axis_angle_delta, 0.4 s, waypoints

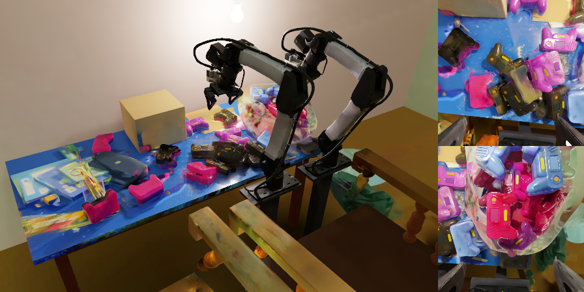R 230 -133 274, 46 -2 -89, 10 -99 8, 92. L 265 218 262, 33 6 -94, 7 -100 -4, 92. Camera -777 828 864, 72 -42 -55, -50 -86 0

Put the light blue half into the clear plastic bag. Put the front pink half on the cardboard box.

right position: -8.7 10.6 -8.4; rotation: -0.80 -0.02 0.60 12.6
left position: -1.3 8.6 -10.5; rotation: 0.47 0.85 0.25 19.9
